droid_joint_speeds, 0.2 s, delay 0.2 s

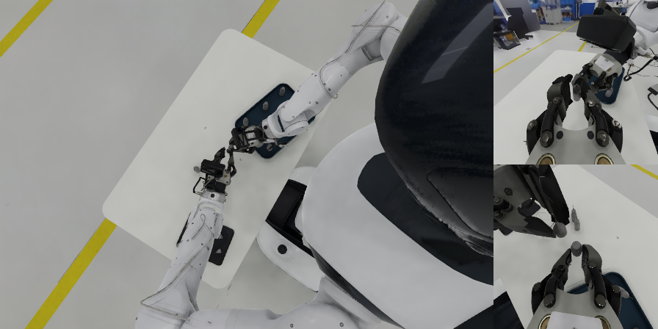R joints -29 -43 -17 -106 -29 20 -1, 371 -21 125, 53 67 -52, 78 -62 0, 19. L joints 17 -53 38 -85 30 -2 48, 367 13 187, 31 -95 -9, -95 -31 0, 14. Camera 212 137 972, 10 -15 -98, -84 -54 0

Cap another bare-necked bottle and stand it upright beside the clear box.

[0.00, 0.00, 0.00, 0.00, 0.00, 0.00, 0.00, 1.00, 0.00, -0.09, -0.03, 0.02, -0.05, 0.05, -0.10, 1.00]
